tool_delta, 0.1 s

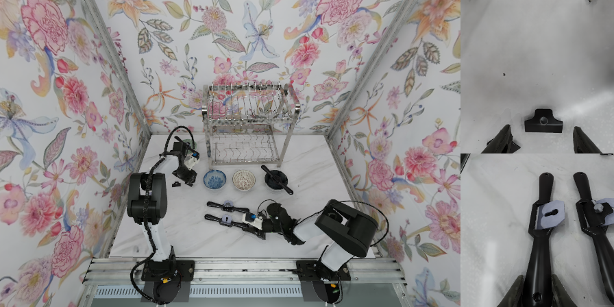R 74 874 283, -84 52 15, 16 -2 99, 26. L -205 849 516, 13 97 22, 86 0 -51, 59. Camera 887, 1 78 63, 100 -1 0

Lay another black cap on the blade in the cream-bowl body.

R498501500499499501474 L490503513499497499501
